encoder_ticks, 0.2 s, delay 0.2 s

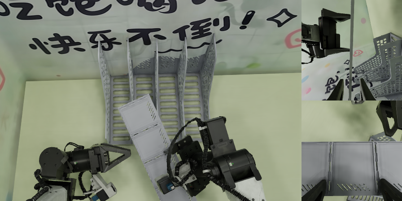R joints 14 67 61 -66 -30 -100, 209 -94 180, 13 55 -83, 85 37 38, 87. L joints -7 88 20 73 77 106, 248 33 183, 9 -100 2, 36 2 -93, 25. Camera 56 -22 1050, 36 -2 -93, -5 -100 0
2203,2816,2740,1297,1709,906,87,1964,3055,2280,2880,2925,3258,25

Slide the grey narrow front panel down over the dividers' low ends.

2203,2816,2740,1297,1709,906,70,1912,3046,2310,2831,2856,3297,25
